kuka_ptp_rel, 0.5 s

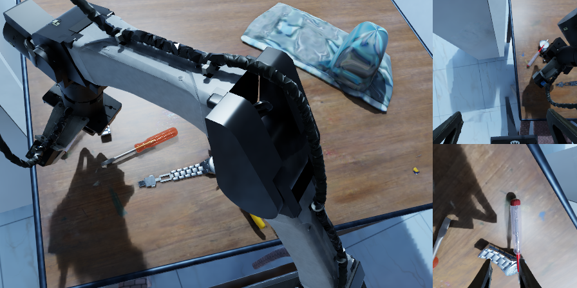R joints 41 133 116 -60 -1 -99, 383 101 57, 16 16 -98, 63 74 22, 32. L joints 12 77 99 -85 6 11, 273 268 310, 47 -1 -88, -1 -100 0, 93. Camera 65 21 568, 40 -25 -88, -26 -95 15

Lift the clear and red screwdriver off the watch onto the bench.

R: PTP_REL {A1 -0.03, A2 -0.13, A3 -0.38, A4 -0.08, A5 -0.04, A6 -0.12}
R: GRIP(31.2)
